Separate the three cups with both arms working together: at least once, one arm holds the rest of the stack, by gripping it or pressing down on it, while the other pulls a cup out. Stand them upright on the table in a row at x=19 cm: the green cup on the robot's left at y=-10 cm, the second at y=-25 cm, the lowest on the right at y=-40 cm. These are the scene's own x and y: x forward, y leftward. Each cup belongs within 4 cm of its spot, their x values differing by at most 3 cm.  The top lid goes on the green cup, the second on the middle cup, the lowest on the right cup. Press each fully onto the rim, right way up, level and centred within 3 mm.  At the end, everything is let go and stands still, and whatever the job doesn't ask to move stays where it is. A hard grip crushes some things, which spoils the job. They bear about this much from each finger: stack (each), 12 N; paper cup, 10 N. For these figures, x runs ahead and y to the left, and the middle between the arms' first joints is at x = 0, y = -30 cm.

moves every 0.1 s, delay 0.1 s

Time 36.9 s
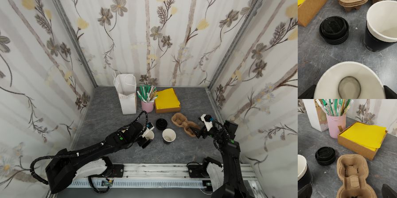C551 R576676343439535571575498566093 L501695330558571540555502416088

R517498506494513499500
R515499505495511499500
R513500504495510499500
R513498504496509499500
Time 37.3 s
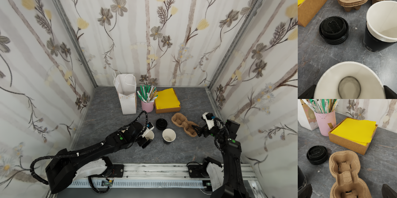C551 R580676345447539575581499558093 L501695330559570540555502416088

R514496504496509499500
R513496504496509499500
R510498502496507500500
R506500501497505500500
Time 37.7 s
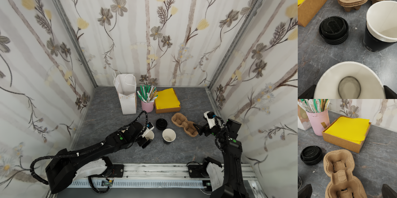C551 R583675346452541577585498553093 L501695330559570540555502416088

R504501500497503501500
R504501500497503501500
R503500500498503501500
R503499500
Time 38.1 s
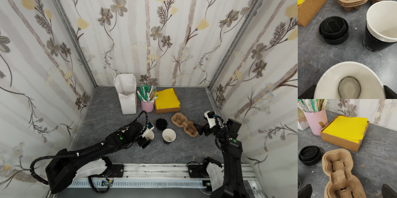C551 R583675346453542578586499552093 L501695330559570540555502416088

R502499500
hold
hold
hold
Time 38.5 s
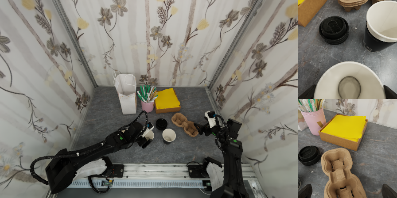C551 R584675346455543578587501550093 L501695330559570540555502416088

hold
L500500500500500500506
L500500500500500500506
hold
hold
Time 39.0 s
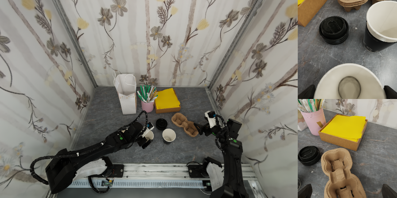C551 R584675346455543578587501550093 L501695330559570540555502417093

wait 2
L499493499
L498485499
L500476501499501502500
L503466505498501502500
L513471517495503507500
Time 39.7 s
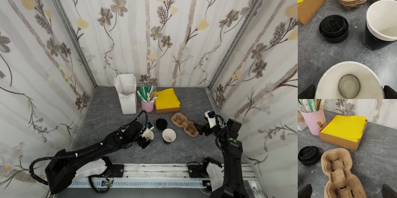C551 R584675346455543578587501550093 L501693330558572539555501417093

L519487525491504514500
L515501519491505515500
L513508517490506517500
L513505517490507518500
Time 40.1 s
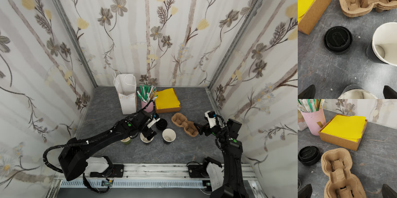C551 R584675346455543578587501550093 L508688338551579533554500416093

L514501518492506515500
L515507520491506516500
L512511518489506519500
L511508517490506517500
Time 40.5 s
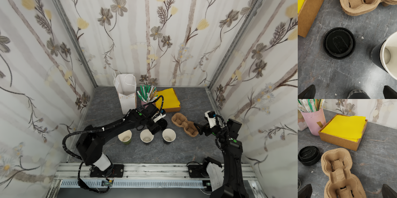C551 R584675346455543578587501550093 L515690346540588524551500414093

L510511518490506518490
L507512516489506521490
L506509515490505519494
L503513512491505519500
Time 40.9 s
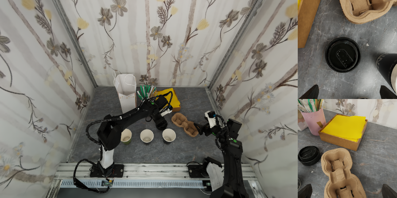C551 R584675346455543578587501550093 L523692356529594514547499412084

L495515505491505519500
L496513506492505518500
L495513504493505516500
L491510498494504514500
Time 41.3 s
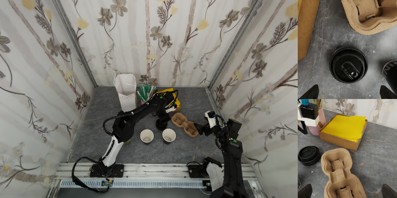C551 R584675346455543578587501550093 L528696362519598508545499411084

L488510494495503511500
L488509492496503509500
L491510494497503507500
L493513496497503507500
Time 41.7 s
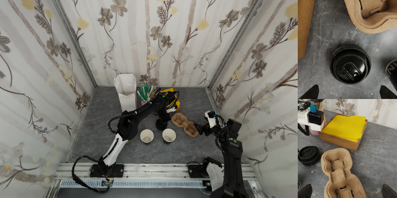C551 R584675346455543578587501550093 L527698362513599504544498410084

L494515497498503507500
L494515497498502507500
L495511498499502506500
L495508497499502505500
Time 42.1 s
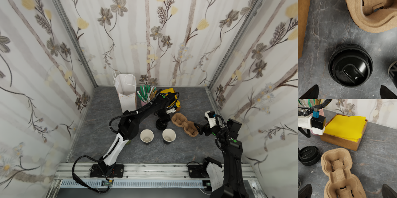C551 R584675346455543578587501550093 L527701362511599503544498410084

L496507497499502505500
L496506497499502504500
L496506497499502504500
L496506497499502504500
L495506496499502505500
L495506496498502504500
L496504497499502504500
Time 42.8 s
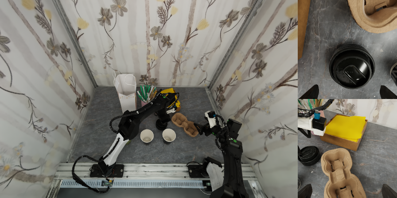C551 R584675346455543578587501550093 L527702362509600503544499410084

L497501498
L499498499
L500496500
L501497500
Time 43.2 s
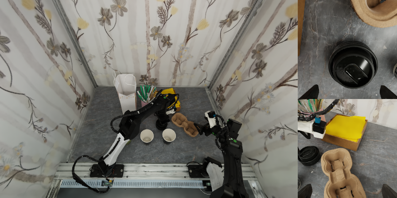C551 R584675346455543578587501550093 L525703362506600502543499410084

L501498500
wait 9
L503505498
L505511497
L504511496
L503515495
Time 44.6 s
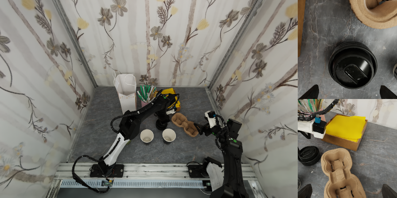C551 R584675346455543578587501550093 L526704362506600503542500409084

L502515497
L502515498
L502513498
L502512499
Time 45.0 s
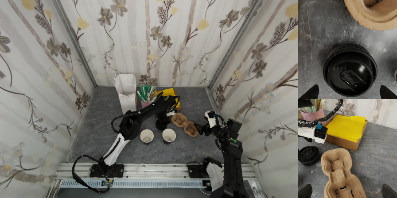C551 R584675346455543578587500550093 L526707361506600502541499409084

L501513498
L500513499
L499512498
L500508499
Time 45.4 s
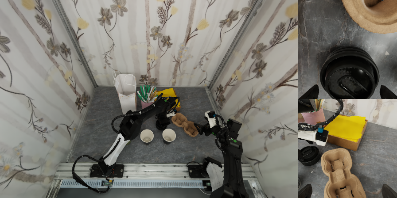C551 R584675346455543578587500550093 L527710361506600502541499409084

L500505499
L499505499
L499505498
L499505498
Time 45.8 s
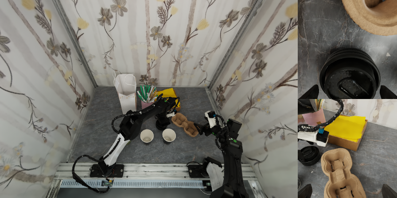C551 R584675346455543578587500550093 L527711361507600503541500409084

L499503498
hold
hold
hold
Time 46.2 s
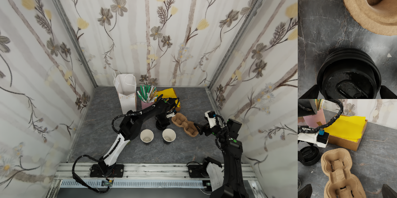C551 R584675346455543578587500550093 L527712360506600502542499409084

hold
hold
L500499500500500499484
L500499500500500499484
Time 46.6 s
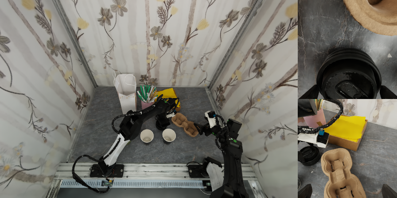C551 R584675346455543578587500550093 L527712361506600502543500410080

L500498500500500499491
L500498499
L500498499
L500498500
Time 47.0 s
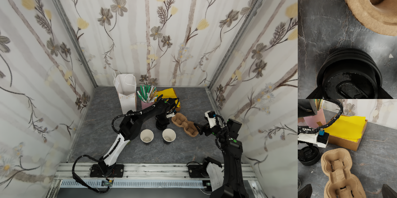C551 R584675346455543578587500550093 L527712361506600503543500410071

L500490500
L500481500
L497468498
L494458497
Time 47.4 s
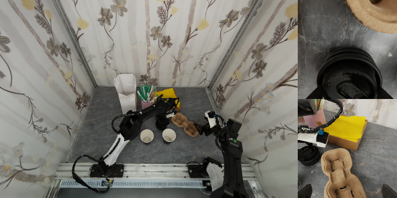C551 R584675346455543578587500550093 L526711361506600503543500410071

L484448491
L475440486
L465438481
L457442477
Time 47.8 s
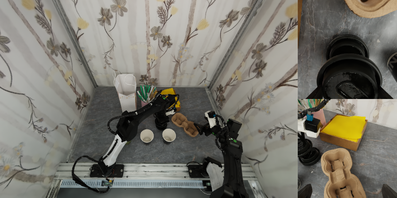C551 R584675346455543578587500550093 L523697358507600504543501410071

L452462475
L453478476497501502500
L458490478497502502500
L461496480498502501500
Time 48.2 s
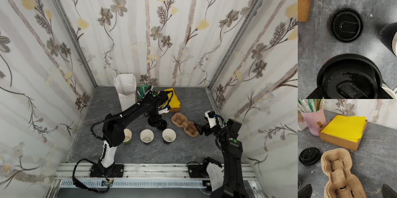C551 R584675346455543578587500550093 L509684350507600504544501410071

L461497481
L463496483
L465495485501502498500
L466496485501502498500
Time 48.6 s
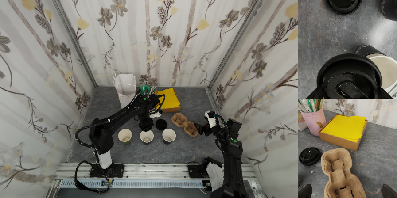C551 R584675346455543578587500550093 L495683342504600502544500410071

L466498484500502498500
L465499483500502498500
L464499483500503498500
L465499483500503498500
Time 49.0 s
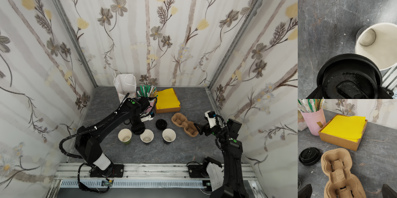C551 R584675346455543578587500550093 L483682335505600502545500410071

L478498489500503498500
L481499490500503499500
L482501490499503500500
L479502489
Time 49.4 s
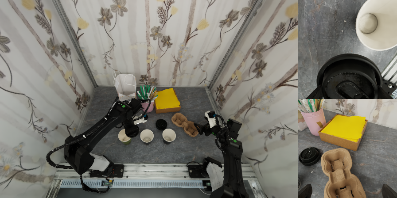C551 R584675346455543578587500550093 L474682331506600504544500410071

L482500491
L485500492
L490501494498503500500
L491503497498502500500
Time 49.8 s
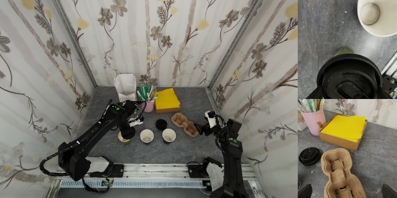C551 R584675346455543578587500550093 L469682329507600505544501410071

L492504499498502500500
L492505499
L492504500
L493504501
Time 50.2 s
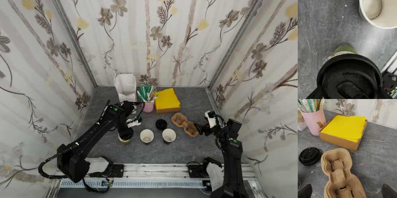C551 R584675346455543578587500550093 L466683328506600504544501410071

L493503501
L497502501
hold
L501500502
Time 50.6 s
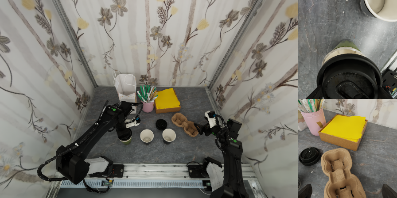C551 R584675346455543578587500550093 L463684327505600503544500410071

L501500502
hold
hold
hold
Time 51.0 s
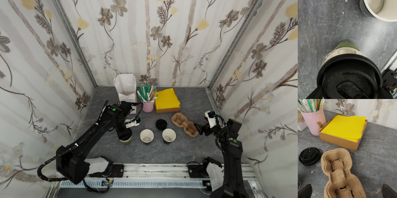C551 R584675346455543578587500550093 L463684328506600503543500410071

hold
hold
hold
L499504502
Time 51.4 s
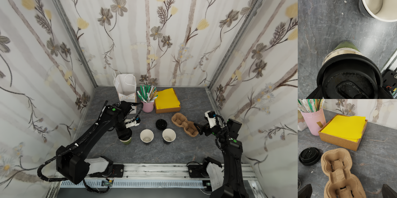C551 R584675346455543578587500550093 L464684328507600503542500409071

L497506503
L497506502
L497509501
L498510500
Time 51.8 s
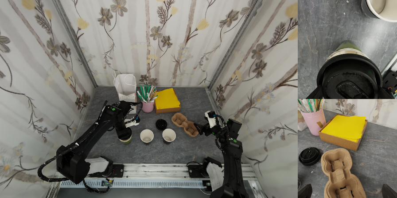C551 R584675346455543578587500550093 L463685329507600503543500409071

L498509500
L498509500
L499510500
L499508499
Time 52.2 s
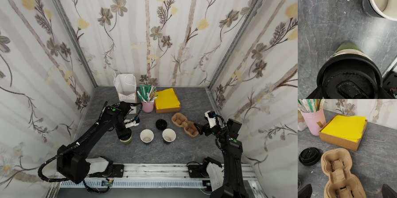C551 R584675346455543578587500550093 L463687329507600503542500409071

L499506499
L500503500
L499503499
L499503498
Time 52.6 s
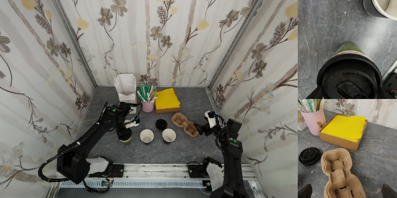C551 R584675346455543578587500550093 L463688329507600503542500409071

L499503498
L499502498
hold
hold
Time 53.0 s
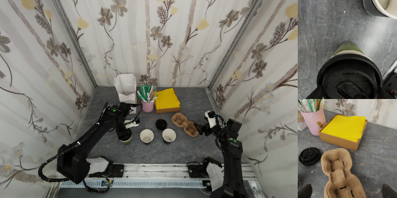C551 R584675346455543578587500550093 L462689329507600503542500409071

L500502499
L499503499
L499504499
L500504500
L500504501
L501504501
